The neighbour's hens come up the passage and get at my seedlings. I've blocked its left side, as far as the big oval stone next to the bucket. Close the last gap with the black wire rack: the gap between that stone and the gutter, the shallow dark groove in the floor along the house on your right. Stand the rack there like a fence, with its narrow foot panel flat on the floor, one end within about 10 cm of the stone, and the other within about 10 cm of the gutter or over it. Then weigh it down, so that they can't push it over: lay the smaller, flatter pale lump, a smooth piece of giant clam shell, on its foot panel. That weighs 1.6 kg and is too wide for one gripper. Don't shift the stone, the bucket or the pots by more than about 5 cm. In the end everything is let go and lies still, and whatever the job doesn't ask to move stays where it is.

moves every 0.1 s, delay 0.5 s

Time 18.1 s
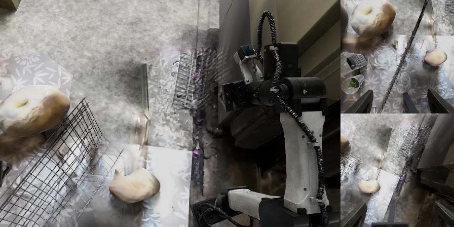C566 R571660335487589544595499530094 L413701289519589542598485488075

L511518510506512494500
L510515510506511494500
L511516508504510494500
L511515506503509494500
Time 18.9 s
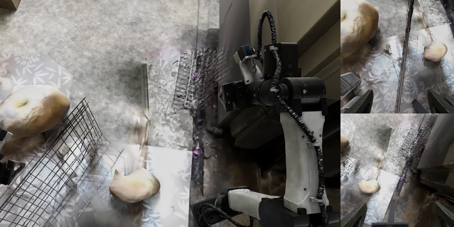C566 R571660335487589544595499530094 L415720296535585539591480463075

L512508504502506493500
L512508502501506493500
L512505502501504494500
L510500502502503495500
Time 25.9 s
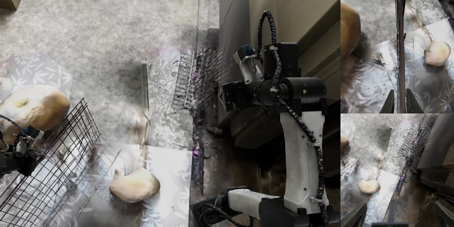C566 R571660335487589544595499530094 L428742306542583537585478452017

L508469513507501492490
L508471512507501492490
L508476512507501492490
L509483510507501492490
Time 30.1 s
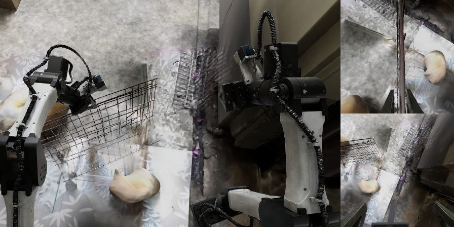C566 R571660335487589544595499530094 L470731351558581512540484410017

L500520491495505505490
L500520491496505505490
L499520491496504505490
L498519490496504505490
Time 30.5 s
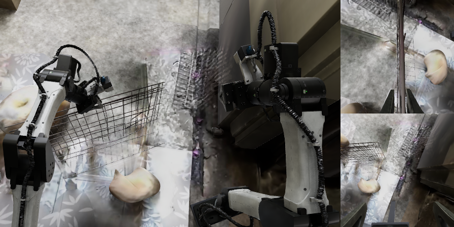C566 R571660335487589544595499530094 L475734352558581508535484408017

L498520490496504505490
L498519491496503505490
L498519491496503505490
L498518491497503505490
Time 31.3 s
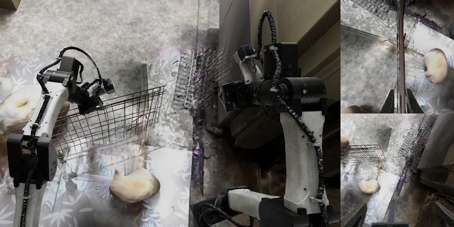C566 R571660335487589544595499530094 L476737352558581506533484407017

L496515492496502504490
L496511494497501504490
L496505497499501503490
L496501500
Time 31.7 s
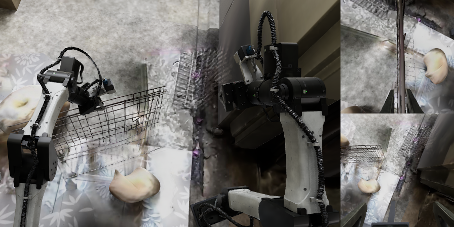C566 R571660335487589544595499530094 L476738352558581506533484407017

L496501500
L496501500
L497501500
L497501500
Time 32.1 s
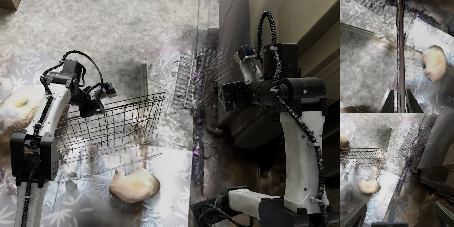C566 R571660335487589544595499530094 L476741350556583502531481407017

R497502501500498500494 L497501500500500502540
R494505502500497500494 L497501500500500502540
R487512504499492501500 L497502501500500502540
R480518507499488502500 L497505499499500501529
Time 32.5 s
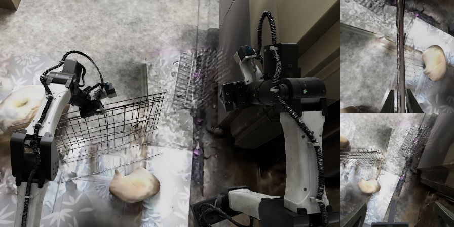C566 R571660335487589544595499530094 L476741350556583502531481407017

R470522511500483503500 L494502498500500501524
R463525514500479504500 L491499499500500501510
R460526516500477504500 L483489496
R459527517500476505500 L475478494
R460526516501477505500 L466468494
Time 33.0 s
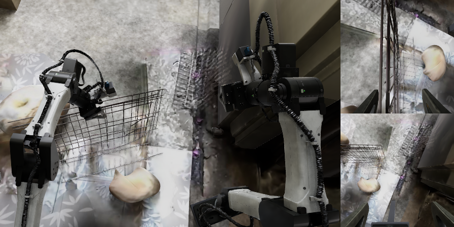C566 R570662335486590542595500532088 L476740350556583502531481407067

R460525515501477505500 L462459495
R468518512502482505500 L471464496503500501500
R467519512502481505500 L478467491503501501500
R465522511501480505500 L483470487
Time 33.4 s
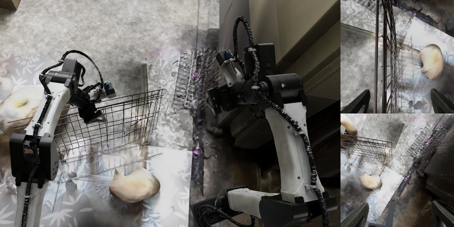C566 R562671337478591536587503548088 L475739348556583500530479407084

R459527512500477506500 L489473477
R458530512499476506500 L496478470
R460528511499477506500 L501488465
R461525509500477506500 L506494469507500500500
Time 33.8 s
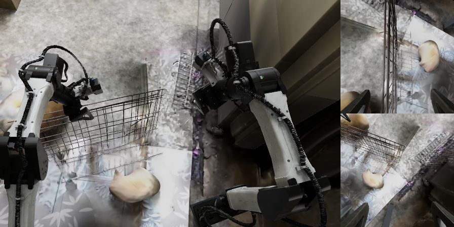C566 R552678341469590529577505564088 L464731347556583501532480407084

R467519506500481505500 L507499480509500500500
R468517506500481506500 L509506485510498500500
R468516507500481506500 L514512485511498499500
R469513508501483506500 L514514484509498499500
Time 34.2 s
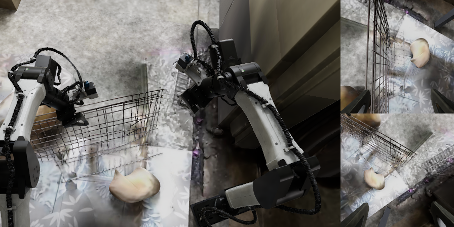C566 R543687344462590521563509577088 L463723336556583497531476408084

R467512509501482506500 L515521493511497499500
R465511509501481507500 L514528503512496499500
R468509509501483507500 L512529505511496499500
R469512507500483507500 L511533511511496499500
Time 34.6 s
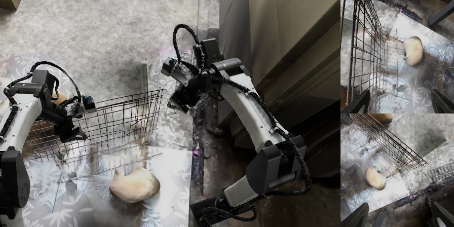C566 R535695346458590512549512586088 L464723324556583497531476408084

R471512505500484506500 L511535516512495498500
R469512506500483506500 L511542517512495498500
R475508503500486506500 L509537513509496498500
R475509502499486506500 L509543509507496498500
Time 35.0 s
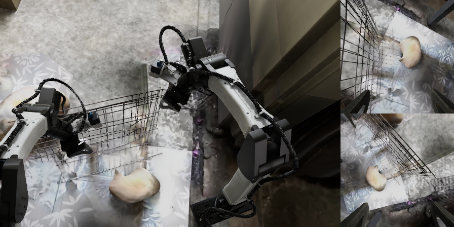C566 R528701349455589504536514592088 L468731316557582500531478408084

R475510501498486506500 L509546505507496498500
R471513503498484505500 L510552502507496498500
R477512498497487504500 L509543502506496499500
R478512496496487504500 L509541500507496498500
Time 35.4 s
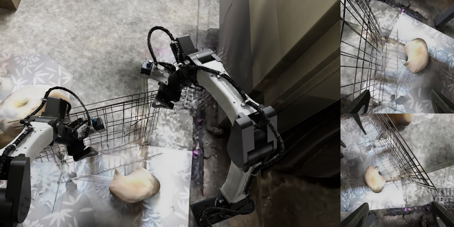C566 R521707351453588497523515596088 L471739317558581508534484407084

R478512495495486504500 L509540498509496497500
R474515497494484504500 L509547493509495497500
R480514492493487503500 L507540493507496498500
R482516488492487502500 L508536492508496497500
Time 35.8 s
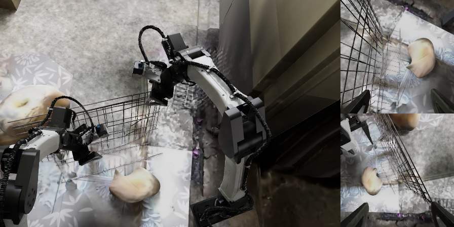C566 R515711355451587494511514598088 L474751316559580511536486408084

R482515487492486502500 L508532493510496496500
R477516491492485503500 L508538486510495496500
R482514488492487503500 L507532487508496497500
R485515485491488502500 L507527484509496496500
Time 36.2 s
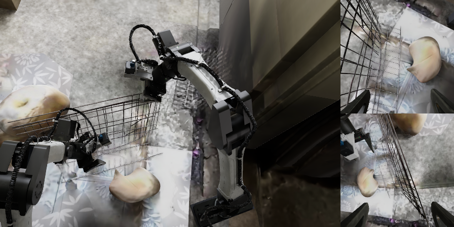C566 R508715358450586490500512599088 L476763313561578515538488408084

R487513484490488501500 L506522485512496495500
R484513488491488502500 L506525477512495495500
R488512484491490501500 L505520481509496496500
R493511480489491500500 L505515482511496495500
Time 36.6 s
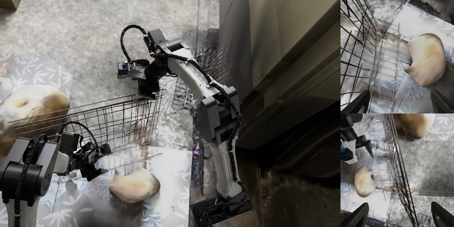C566 R503719361450585484489512599088 L478774307562576519540490409084

R495508480489493500500 L505510485513496494500
R494507483491494501500 L504511478512496494500
R496507481490495500500 L503509477509497495500
R497507480490495500500 L503504485510497495500
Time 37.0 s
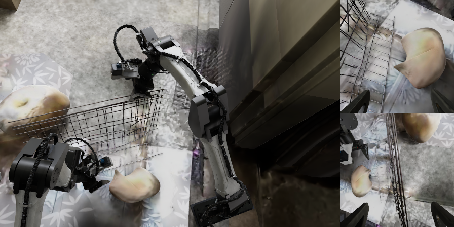C566 R498722363450584480479511597088 L479783298564574522542491410084

R497506481491496500500 L503501494511497495500
R498506481490497500500 L502501493510497496500
R498505482491497500500 L502501491508497496500
R498505482491498500500 L502499491507497497500
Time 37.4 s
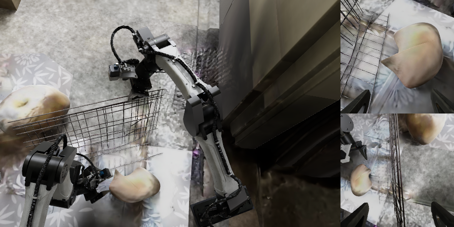C566 R497724363451584477475512596088 L480790290566570527543493410084

R499505484492498500500 L501498493507497497500
R500503488494499500500 L500499495506498498500
R502503492496499499500 L499501495505498498500
R502503496 L499502496505498499500
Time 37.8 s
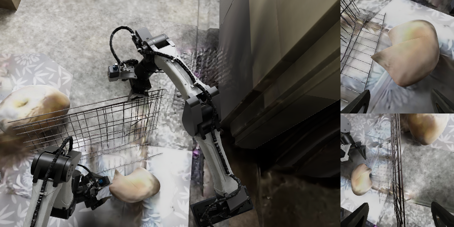C566 R496724362452584475473513595088 L481793286568567531544496410084

R502503498 L500501498505498499500
L500499500505498499500
L500496502505498499500
L500496502505498499500
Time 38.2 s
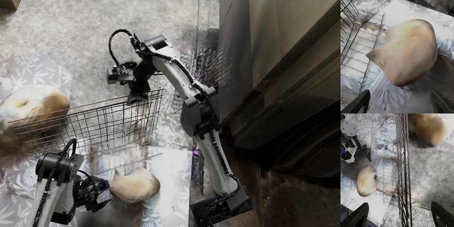C566 R495725358452582469471518594088 L481795284569565533545497411084

L499496500504498499500
L499496500504498499500
L499496500504498500500
L500495502504499500500
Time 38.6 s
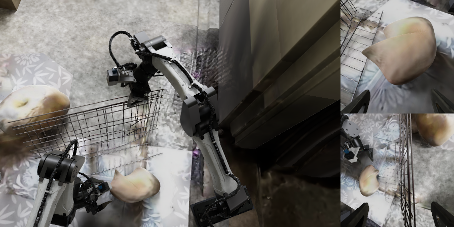C566 R496726357453582467471520593088 L481796283569564533545497411084

L499496502503499500500
L498498502
L498499501
L498501500
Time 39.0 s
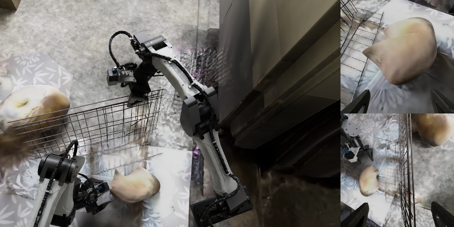C566 R496726357453582467471520593088 L481797282569564534546498411084

L498501500
L498501500
hold
hold
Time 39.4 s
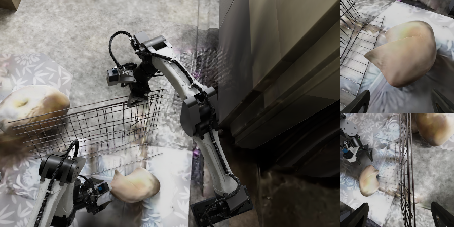C566 R496726357453582467471520593088 L482795283570562536546500411084

R498501500
R496503500
R491509498
R486514496
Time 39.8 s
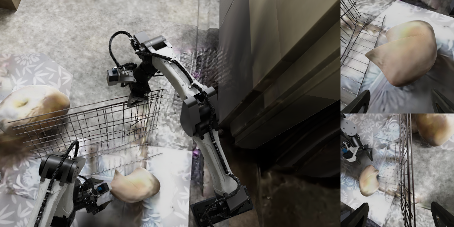C566 R496726357453582467471520593088 L482795283569562536546500411084

R480521495
R477526494
R475530495
R475533496500503500500
R482526500500504500500
R484524501500504500500
R485521502501504501500
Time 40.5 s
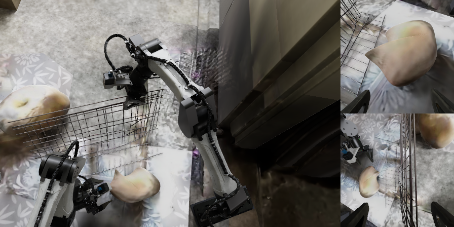C566 R492728355453582467469520593088 L481795283569562536546500411084

R485521502501503501500
R488518501
R489517500
R489515502
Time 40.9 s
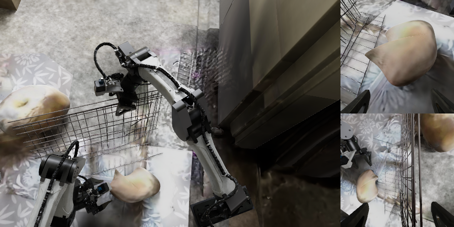C566 R485735352454582466468521593088 L481795283569562536546500411084

R489513502501503501500
R490515502
R490514502
R491515501
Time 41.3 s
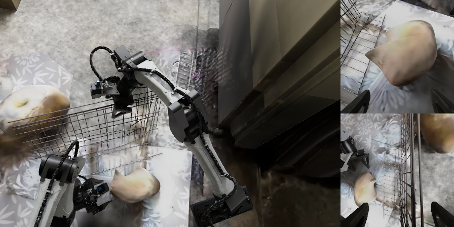C566 R482738351453582466469520593088 L481795283569562536546500411084

R491515501
R493512502
R494510503
R495507504
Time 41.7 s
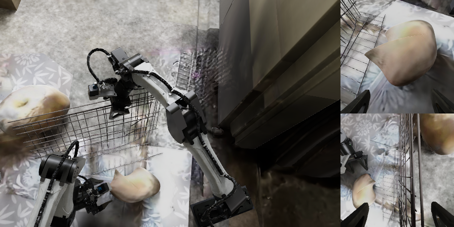C566 R480740350453582467470520593088 L481795283569562536546500411084

R496507504
R496507504
R496507504
R497507503
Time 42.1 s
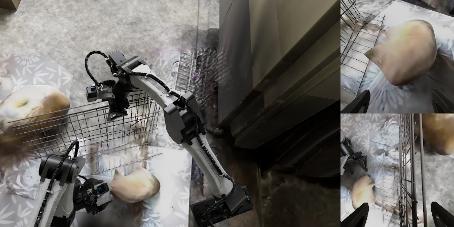C566 R479742349453582467470521593088 L481795282569563536546500411084

R498505502
R499502501
hold
hold
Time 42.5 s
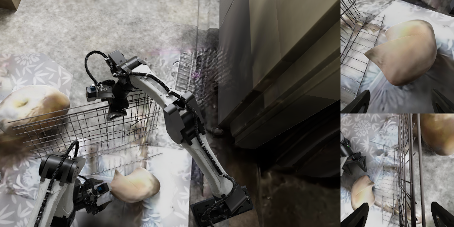C566 R478743350452582468470520593088 L481795282569563536546500411084

hold
R501500499500500499460
R501500499500500499460
R501500500500500499460
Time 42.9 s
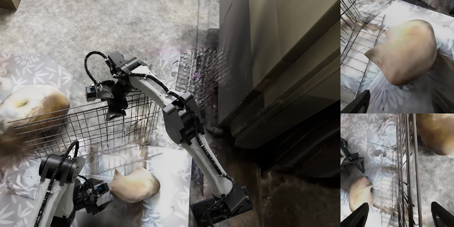C566 R477744350452582468472520594088 L481795282569563536546500411084

R501500499499500499460
R502499496498500499460
R503499495497500499480
R502498496498499499483
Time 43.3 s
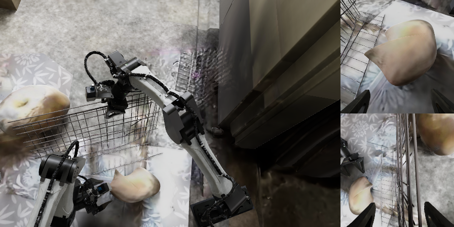C566 R477744351452582469472519594059 L481795282569563536546500411084

R502498496498499499483
R502498496498499500483
R502498496
R502498496
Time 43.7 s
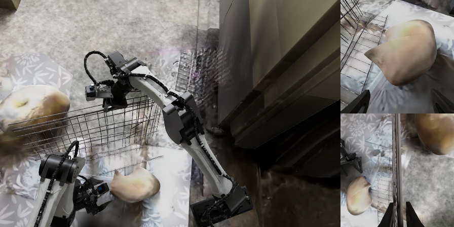C566 R477745351452582470472518594017 L481795282569563536546500411084

R501498496
R501498497
R501498498
R500498499
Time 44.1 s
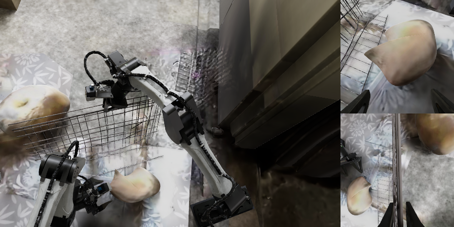C566 R477745351452582470472518594017 L481795282569563536546500411084

R499498500
R499498500
R499495500
R499491500
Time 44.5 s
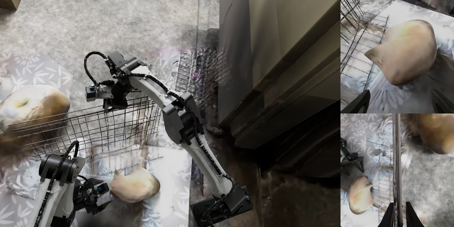C566 R478745350453582469472520594017 L481795282569563536546500411084

R499484501
R499477501
R498474502
R496473505
R495474506503502502490
R495475506502503502490
R494476506501503502490
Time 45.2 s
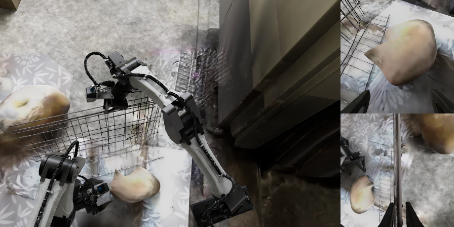C566 R478744349453582467471522593017 L481795282569563536546500411084

R494476506501503502490
R494476506501504502490
R494477506501504503490
R494479505501504503490
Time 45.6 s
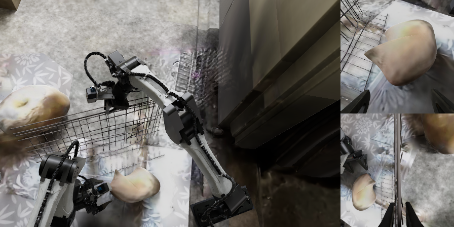C566 R479743349455583466469521593017 L481795282569563536546500411084

R494479505501504503490
R494480504501503503490
R494480504501502504490
R494481504502501504490
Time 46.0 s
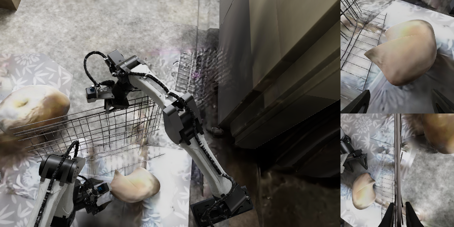C566 R479743349456583466469521593017 L481795282569563536546500411084

R495483502501500504490
R496485501501500504490
R496486501501500504490
R496487500501500503490
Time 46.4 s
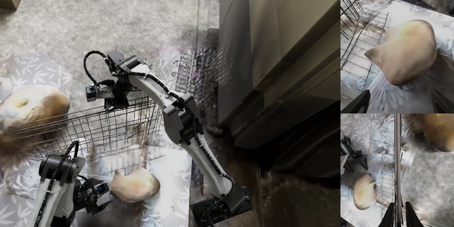C566 R479742350456583467472522593017 L481795282569563536546500411084

R497492500
R499499498
R499505497
R500506497
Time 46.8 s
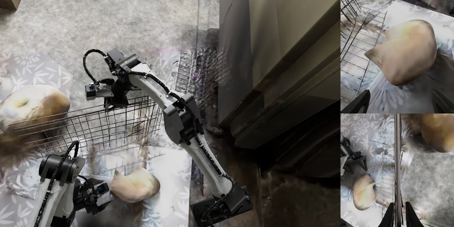C566 R478741350455583468473521594017 L481795282569563536546500411084

R500506497
R502505499
R503503502498500501490
R509499508499502502490
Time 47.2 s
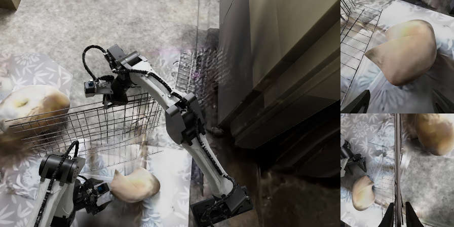C566 R478736351453583470472518594017 L481795282569563536546500411084

R514496513499503503490
R523494519499505503490
R530489527501507503490
R536487532502508503490
R537488533503509503490
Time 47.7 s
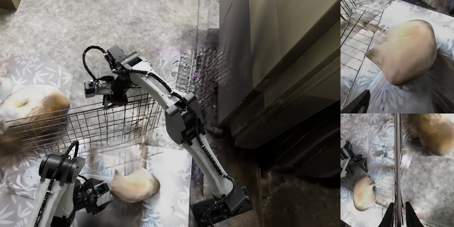C566 R478737351453583469472519594017 L481795282569563536546500411084

R537492531503509503490
R537497527502509503490
R537501521501510502490
R538503518500510502490
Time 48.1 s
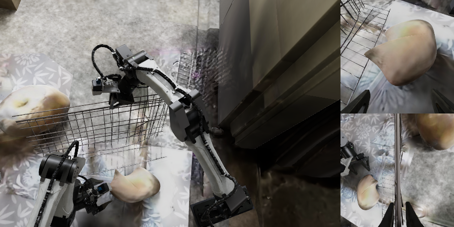C566 R484738353451581467478525594017 L481795282569563536546500411084

R537504515500511502490
R535504514500512502490
R530505513500512502490
R525507513501511502490
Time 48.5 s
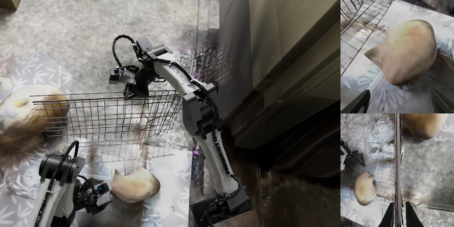C566 R497736362448581474489524597017 L481795282569563536546500411084

R514504511501508502490
R509508509502506502490
R507510507501505502490
R506509506501504501490
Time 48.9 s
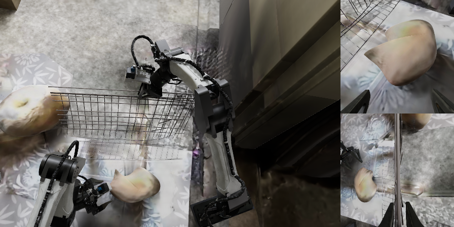C566 R510739364446581478500526597017 L481795282569563536546500411084

R507509505500503501490
R506510505
R506512505
R506511504
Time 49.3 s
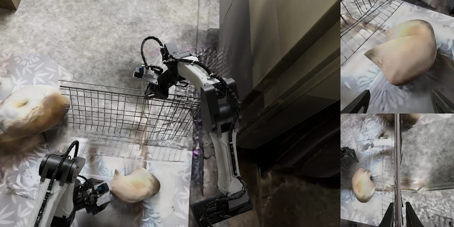C566 R515741366444581482506525596017 L481795282569563536546500411084

R506513503
R506516502499502499490
R506517502
R506517502
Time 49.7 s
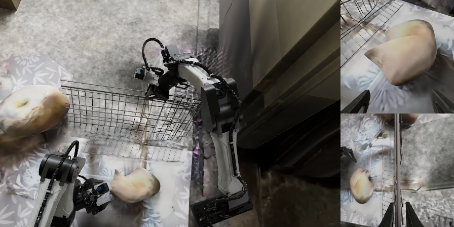C566 R516743366444581484508525597017 L481795282569563536546500411084

R506518502
R506518502
R505518502
R505517502
